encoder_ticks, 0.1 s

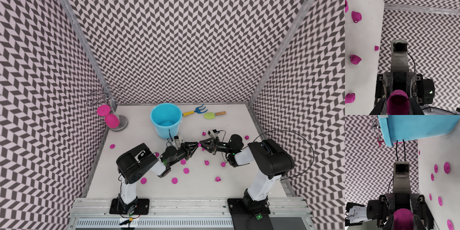R joints 12 104 25 75 -66 90, 294 -86 146, 21 98 -3, -8 -2 -100, 22. L joints -48 109 32 75 10 -93, 284 -56 146, 52 -85 -4, 8 1 100, 26. Camera -102 65 887, 64 2 -77, 0 -100 -2
2180,3229,2333,2903,1299,3075,22,1505,3286,2409,2905,2165,993,26

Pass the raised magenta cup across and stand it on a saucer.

2180,3229,2333,2903,1299,3075,15,1505,3286,2409,2905,2165,993,19
